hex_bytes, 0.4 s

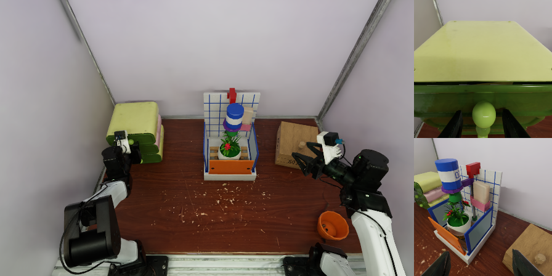R 311 577 414, -57 22 80, 82 1 58, 68. L -327 703 539, -8 29 95, 100 0 8, 45. Camera 883, -1 78 63, 100 1 0

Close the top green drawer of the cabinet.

8008008008008008003CA8038017FF7E47F97F57F0
